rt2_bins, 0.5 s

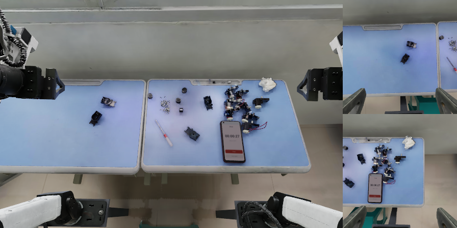R 275 -360 301, 47 -1 -88, -1 -100 1, 94. L 280 326 294, 46 -2 -89, -3 -100 1, 94. Camera 2 -1 703, 45 1 -89, 1 -100 0

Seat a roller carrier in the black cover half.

0 128 128 128 128 128 128 0 149 80 106 127 126 133 0
